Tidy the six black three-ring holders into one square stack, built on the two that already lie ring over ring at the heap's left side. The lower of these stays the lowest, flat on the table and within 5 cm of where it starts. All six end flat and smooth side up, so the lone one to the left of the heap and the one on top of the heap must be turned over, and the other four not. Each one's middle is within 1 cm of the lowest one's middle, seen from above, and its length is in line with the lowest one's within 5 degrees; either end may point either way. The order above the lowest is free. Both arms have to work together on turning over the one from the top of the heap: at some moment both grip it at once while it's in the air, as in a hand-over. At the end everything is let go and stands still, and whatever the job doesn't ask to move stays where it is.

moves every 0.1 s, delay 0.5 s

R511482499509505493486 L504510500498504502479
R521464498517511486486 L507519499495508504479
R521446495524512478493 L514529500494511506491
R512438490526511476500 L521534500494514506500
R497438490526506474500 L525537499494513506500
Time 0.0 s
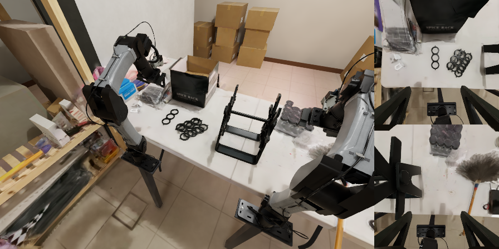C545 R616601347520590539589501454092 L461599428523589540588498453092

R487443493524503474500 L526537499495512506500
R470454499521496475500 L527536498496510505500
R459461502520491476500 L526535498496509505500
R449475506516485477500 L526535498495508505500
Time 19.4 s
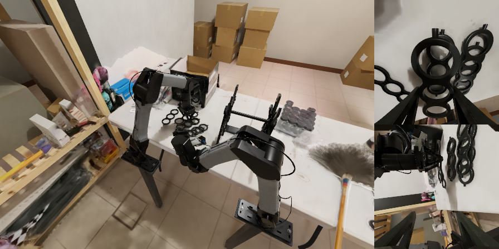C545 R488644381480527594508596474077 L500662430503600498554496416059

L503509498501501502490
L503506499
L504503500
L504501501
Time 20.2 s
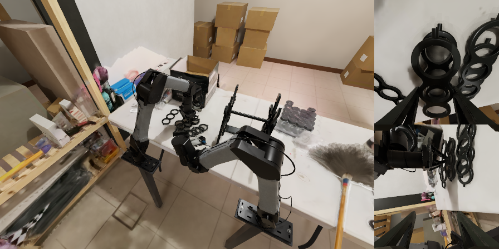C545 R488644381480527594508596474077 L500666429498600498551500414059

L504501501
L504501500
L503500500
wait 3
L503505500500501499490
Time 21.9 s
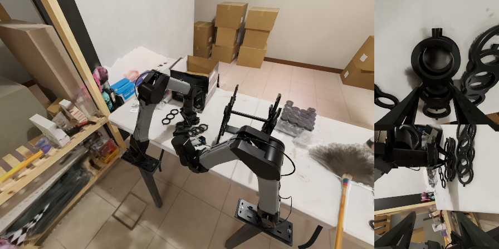C545 R488644381480527594508596474077 L501671430499600500551500414059

hold
L502484502
L505466504
L502465513502495498500
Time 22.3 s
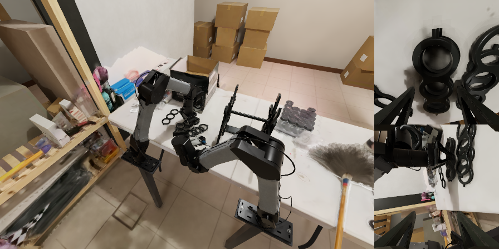C545 R488644381480527594508596474077 L501671430499600499551500414079

L499471520505488494500
L482480521503483495500
L470479526503480494500
L470478524503483494500
L469478522503485494500
L468481520503486495500
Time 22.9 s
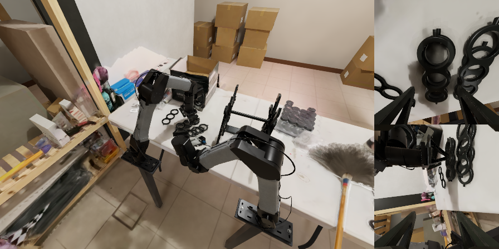C545 R488644381480527594508596474077 L501665430497600497552500415079

L468484518502487495500
L465485519502486495500
L465485521503486494500
L467486520503487495500
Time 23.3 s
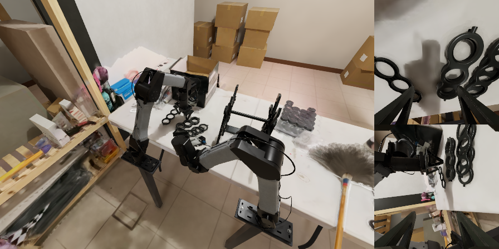C545 R488644381480527594508596474077 L493664437498600498566500425079

L470488519504485494500
L474490517504485494500
L479491513504486495500
L487496506502490497500
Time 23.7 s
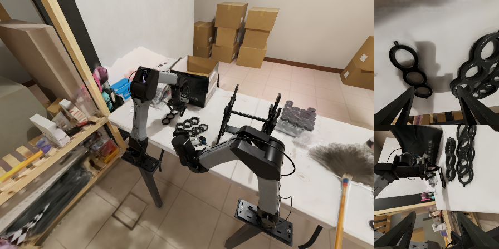C545 R488644381480527594508596474077 L482663444500600498576498435079

L495500500501495499500
L499503498500497500500
L499504498500498501500
L499505498500498502500
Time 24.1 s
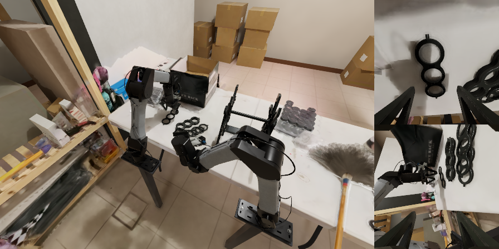C545 R488644381480527594508596474077 L472663450503600499585497447079

L498507497
L499508496499499503500
L499509496498500503500
L500509496499500503500
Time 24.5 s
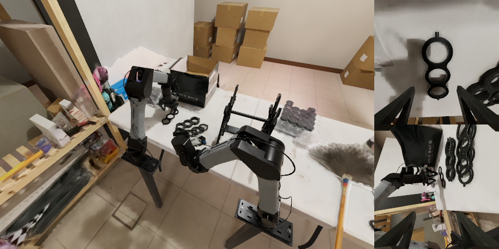C545 R488644381480527594508596474077 L470665450503600499587497451079

L499506497
L499503498
hold
hold
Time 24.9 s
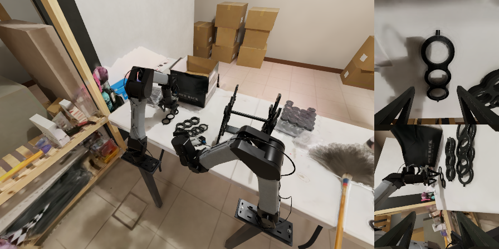C545 R488644381480527594508596474077 L470667450502600499588498452079

hold
L501509500
L503517500
L502519498
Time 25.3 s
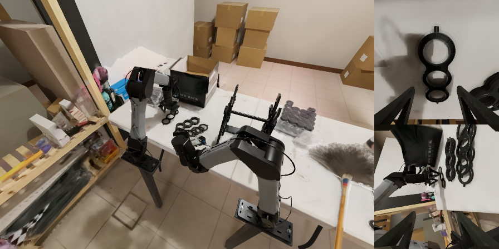C545 R488644381480527594508596474077 L470668449500600498588499452079

L500517496
L499511498
L499507499
L499504499
L499502499
L499502499499500500469
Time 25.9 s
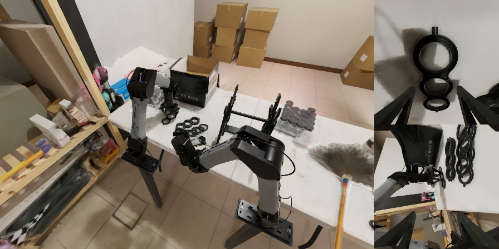C545 R488644381480527594508596474077 L471673449500600499588500452079

L499502499499500500469
L499502499499500500485
L499502499499500500489
L499502499499500500489
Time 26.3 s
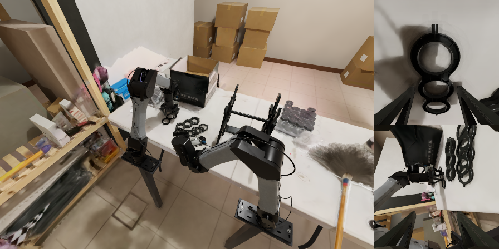C545 R488644381480527594508596474077 L471674449499600499588500452079

L499502499499500500489
L501486502
L502469506
L505459506498493499490
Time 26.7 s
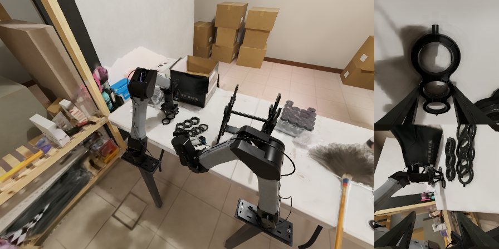C545 R488644381480527594508596474077 L471674449499600499588500452060

L509454509500486497490
L511458498498481496490
L514460488497478496490
L518462480498478495490
L521460476500478494490
L519461481502482494490
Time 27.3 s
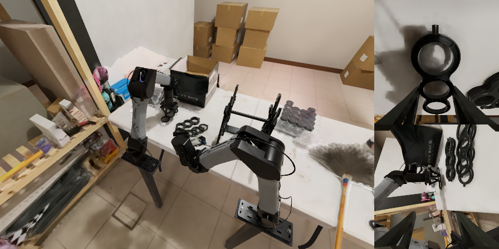C545 R488644381480527594508596474077 L470667447497600493589500455060

L516465474501482494490
L515472466498483495490
L515474462497483496490
L516475461497484495490
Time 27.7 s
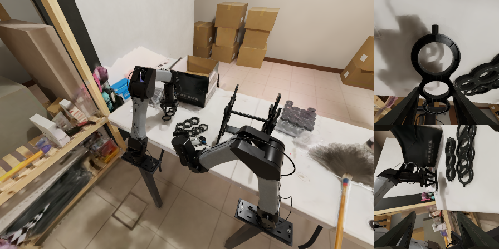C545 R488644381480527594508596474077 L472660441497598483596498473060

L515476460498483495490
L514477459497484496490
L514477458497484496490
L514478458497484496490
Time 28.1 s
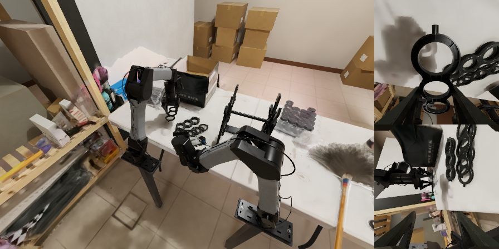C545 R488644381480527594508596474077 L476653432501598481599496489060

L513480458496485496490
L513480459497486496490
L511482461498488496490
L509483465498490496490
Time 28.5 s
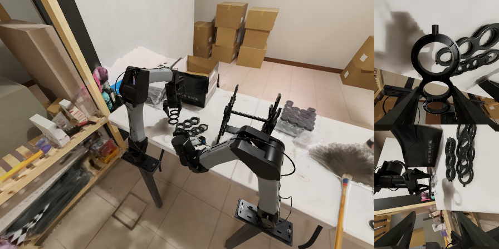C545 R488644381480527594508596474077 L481648418506597477600495504060

L508485471498491497490
L505488481499493497490
L502496487499496499490
L500501492499497501490
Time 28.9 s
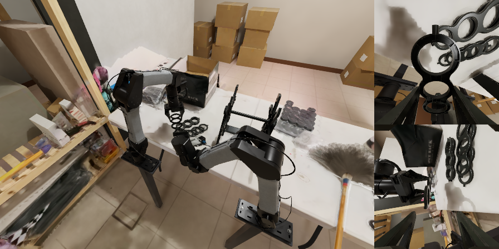C545 R488644381480527594508596474077 L485645405509596475599495515060

L499503494500499502490
L499503497
L499505498501500502490
L498506499501500503490
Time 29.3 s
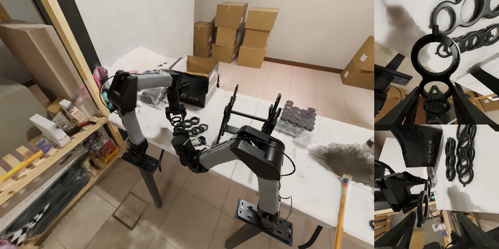C545 R488644381480527594508596474077 L486643399511596474598495520060

L498507499500500504490
L498507499500500504490
L498504499
L498501500
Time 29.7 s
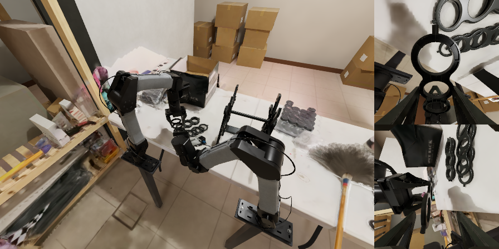C545 R488644381480527594508596474077 L486645397509596473598497522060

L499499500
hold
hold
R500500500500500500460 L499502500
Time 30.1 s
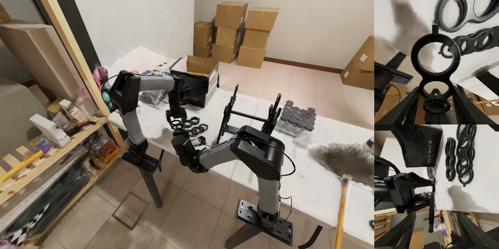C545 R488644381480527594508596474077 L486647396505596472598501521060

R500500500500500500460 L499505500
R500500500500500500478 L499504499
L499502499
hold
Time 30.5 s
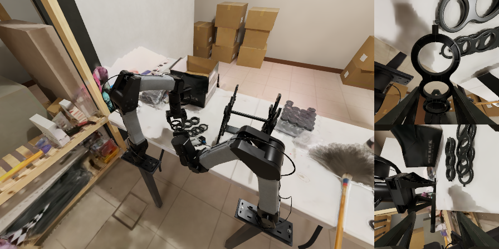C545 R488644381480527594508596474077 L486648396505596473598501521060

R500500500500500500465
R500500500500500500465
R500500500500500500489
R500500500500500499495
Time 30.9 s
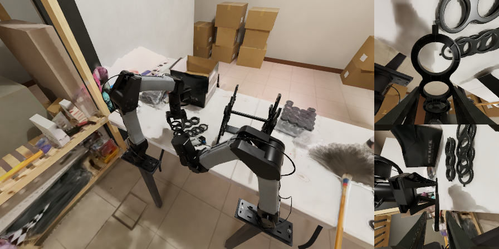C545 R488644381480527594508596474034 L486649396505596473598501521060

R500500500500500499495
R500500500500500499495
L499499500501500500514
L499499500501500500513
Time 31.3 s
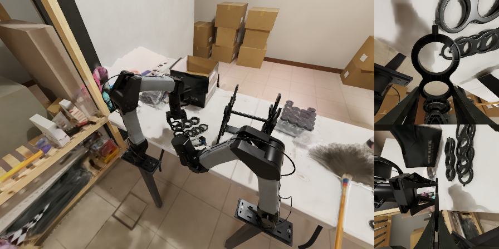C545 R489644381480527594507596473006 L486649396505596473598501521059

L500499500501500500509
L501498501
L501498501
L501498501
R500499500505494479495 L501498501500500499516
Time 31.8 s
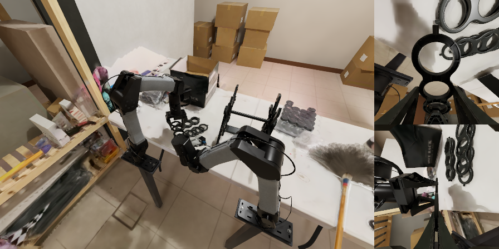C545 R489644381480527594507596473005 L485650396504596473598502521071

R500499500510488458495 L501498501500500499516
R500499500514484441495 L501498501500500499507
R500499500516481433495 L501499501
R500499500517480428495
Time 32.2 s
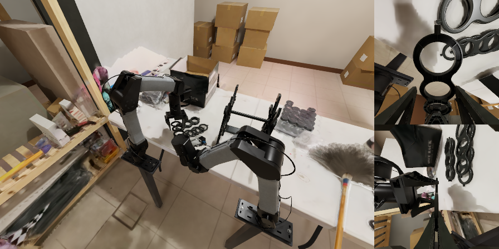C545 R489644381480528594508596473005 L485650396503596473598502521071

R500499500517480426495 L501500501
R499499500518479426495
R500498501518479426495 L501501501
R499497501518479426495
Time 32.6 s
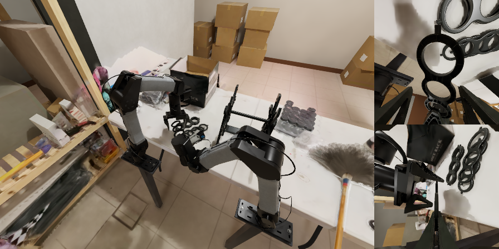C545 R489644381480528594545588484006 L485650396503596473598502521087

R499497501518479426495 L501502500
R499497500518479426495
R499497501518479426495 L500502500
R499497501518479426495
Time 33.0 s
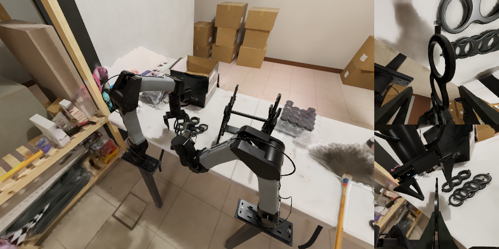C545 R488645380480528594593535509006 L485650396504596473598502521087

R499497501518479426495
R499497501518479427495
R499497500518479427495
R499498501513485448495
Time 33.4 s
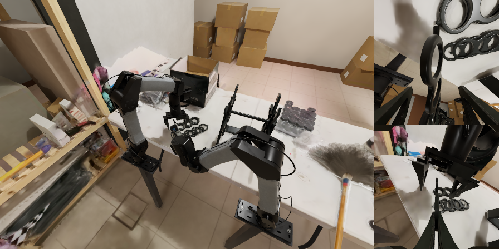C545 R488645380480528594587462530006 L486650396504596473598502521087

R499498501508491469495
R499498501504496486495
R499497500502498494495
R499497501
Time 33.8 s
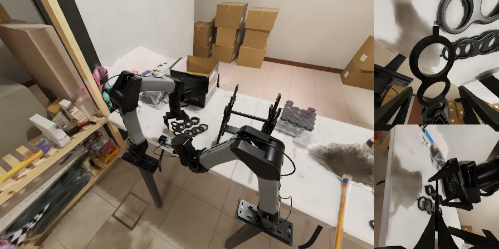C545 R488645380480529594529410534006 L485651396504596473598502521087

R499497501
R499497500
R499497501
R499497501
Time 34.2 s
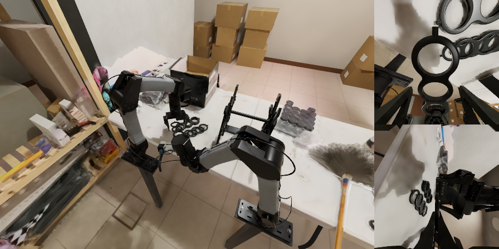C545 R488645380480529594493404528006 L486651396504596474598502521087

R499497501
R499497501
R499497501
R499497501
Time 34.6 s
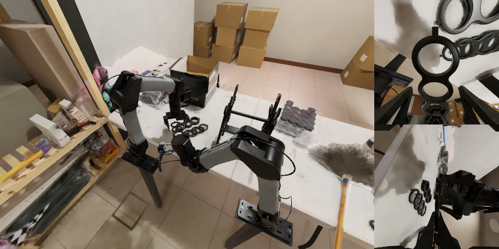C545 R488645380480529594490404527006 L486651396504596474598502521087

R499497500
R499497500
R499498501
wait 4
L500500500500500500461
L500500500500500500461
L500500500500500500482
R498499500 L501500500500500500489
R498499500 L501500500500500500489
L501500500500500500489
R499499500500500501523
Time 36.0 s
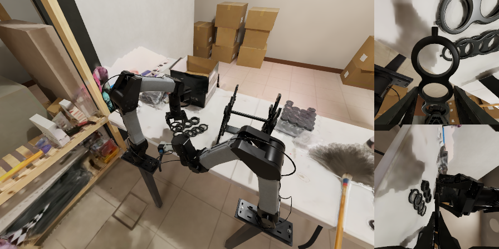C545 R488645380480528594490404527006 L485651396504596474598502521063

R498499500500500501523
R499499500500500501515
hold
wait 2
R498499500501499500540 L500502515501504499490
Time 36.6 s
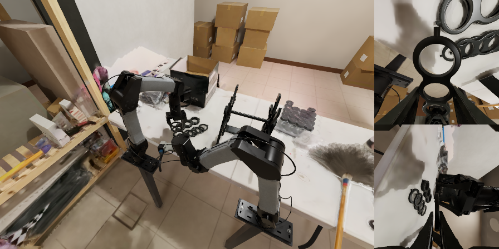C545 R488645380480528594491404527020 L485651396504596474598502521060

R498499500501499500540 L499505530502508498490
R499500500500499500529 L500503529503507498490
R499501500500499499511 L503499529506513496490
R499501500500499499505 L506496528508519495490
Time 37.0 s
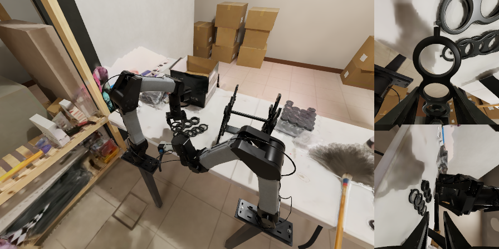C545 R488645380480528594492404527028 L485651396504596474598502521060

L507497532509523495490
L507497534509524495490
L508497534509525495490
L509496533510526495490
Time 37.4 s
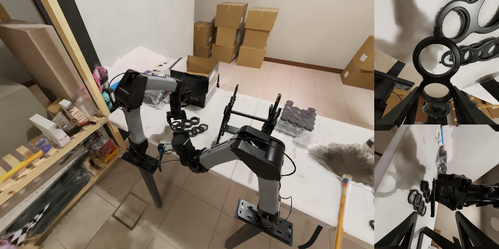C545 R488644380480528594493404527075 L485654401502596472599502516060

L510496532510526495490
L510496532510526495490
L511496532509526495490
L511496531509527496490
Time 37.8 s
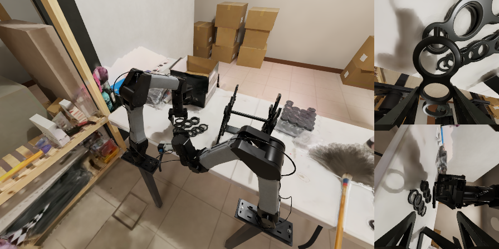C545 R488644380480528594493404527077 L488654408501597476600497495060

L512496530509526496490
L512496529510526496490
L512496527510526496490
L512496525509527496490
